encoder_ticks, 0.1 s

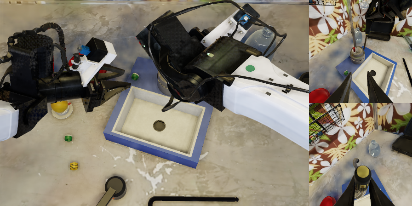R joints 44 100 87 -47 55 78, 385 -120 230, 77 -40 -50, -59 -73 -34, 27. L joints -17 92 47 17 46 23, 355 68 158, 35 -88 -33, -93 -36 -2, 33. Camera 4 0 696, 48 0 -88, 0 -100 0
2546,3182,3036,1516,2677,2935,27,1852,3091,2580,2243,2577,2307,33

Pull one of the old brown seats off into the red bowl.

2550,3186,3026,1572,2726,2962,0,1856,3203,2727,2162,2721,2447,34
